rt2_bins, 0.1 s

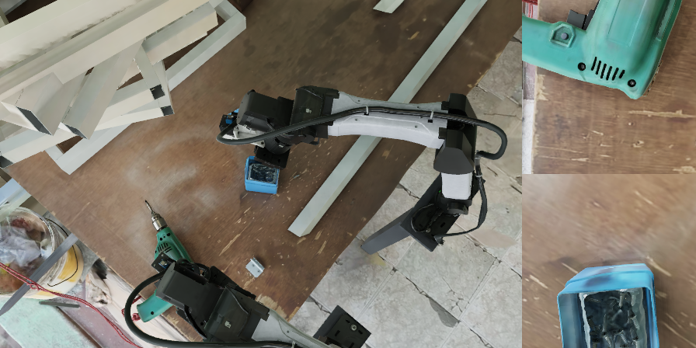R 383 5 160, 23 25 -94, 44 -89 -12, 5. L 289 299 198, 35 9 -93, 8 -100 -6, 44. Camera 182 244 1135, 17 -21 -96, -76 -65 0

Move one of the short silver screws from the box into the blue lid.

0 135 126 126 128 129 120 247 128 128 128 128 128 128 133
